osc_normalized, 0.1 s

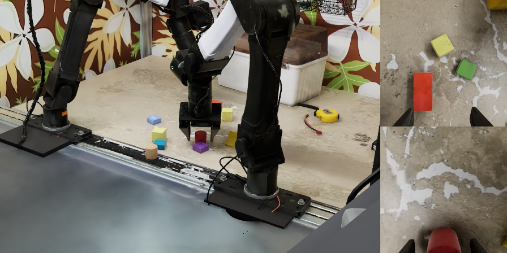R 153 -53 21, 29 18 -94, 51 -86 0, 55. L 336 61 100, -3 -48 -88, -100 2 2, 53. Camera -898 -725 592, 76 51 -40, 56 -83 0

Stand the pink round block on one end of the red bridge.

[0.000, 0.003, 0.001, 0.001, -0.001, 0.012, 0.58, -0.069, 0.036, 0.006, 0.022, -0.002, -0.015, -0.12]
